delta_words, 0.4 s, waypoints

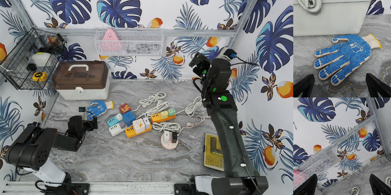R 253 424 543, 12 10 99, 82 56 -15, 92. L -344 830 501, -2 47 88, 100 2 1, 92. Camera 878, 1 78 63, 100 -1 0

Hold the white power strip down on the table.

R left 32 down 16 near 8 tipnear 6 tipleft 2 close 36 L right 6 up 1 near 8 cw 4 close 16
